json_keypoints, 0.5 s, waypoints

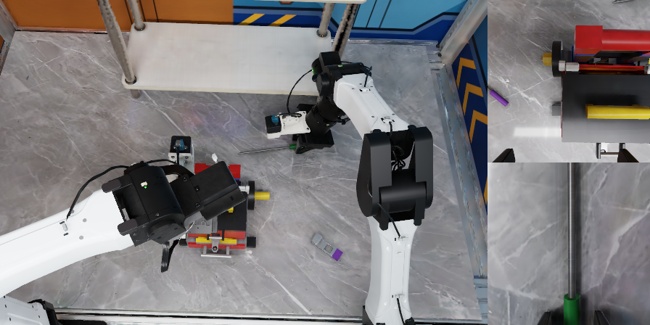R 432 -177 14, -6 31 -95, 99 16 0, 32. L 205 50 189, 40 0 -91, 0 -100 0, 73. Camera -43 -40 890, 43 -1 -90, 2 -100 2
{"right": {"points": [438.5, -214.2, 128.3, 406.4, -181.2, 14.6, 457.2, -172.7, 14.4]}, "left": {"points": [156.3, 49.3, 299.1, 204.8, 3.3, 189.2, 204.8, 96.0, 189.5]}}

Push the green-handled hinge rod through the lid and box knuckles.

{"right": {"points": [439.2, -214.1, 128.7, 423.5, -178.3, 14.8, 443.2, -175.0, 14.9]}, "left": {"points": [156.5, 49.1, 299.1, 204.8, 2.8, 189.1, 204.8, 96.3, 189.5]}}
